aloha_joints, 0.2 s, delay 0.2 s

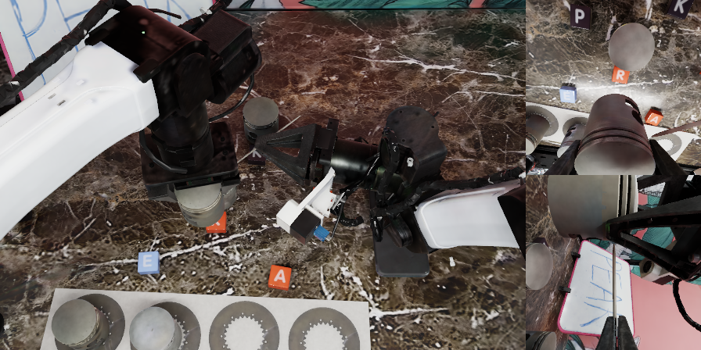R joints 26 111 46 65 -51 -94, 350 11 155, 24 97 -1, -6 3 100, 2. L joints -36 108 103 -84 -1 -49, 284 95 159, -1 1 -100, 20 -98 -1, 57. Camera 5 0 713, 48 2 -88, 1 -100 -2
[-0.625, 1.886, 1.790, -1.470, -0.017, -0.856, 0.62, 0.460, 1.944, 0.796, 1.137, -0.888, -1.649, 0.02]

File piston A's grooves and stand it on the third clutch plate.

[-0.628, 1.887, 1.788, -1.477, -0.013, -0.821, 0.18, 0.464, 1.948, 0.797, 1.147, -0.892, -1.634, 0.00]
